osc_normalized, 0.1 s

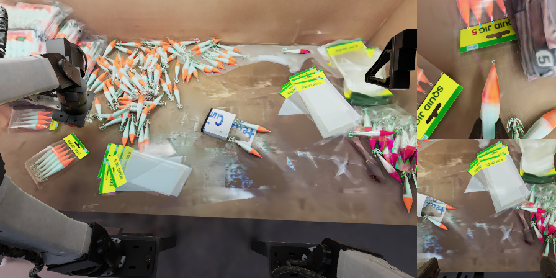R 273 -274 311, 45 -1 -89, 0 -100 1, 93. L 340 396 52, 10 50 -86, 99 -13 4, 12. Camera 56 -1 549, 42 4 -91, 4 -100 -2

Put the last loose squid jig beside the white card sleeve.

[0.000, 0.000, 0.000, 0.000, 0.000, 0.000, -1.00, -0.005, -0.048, 0.033, 0.001, 0.003, -0.111, 0.83]
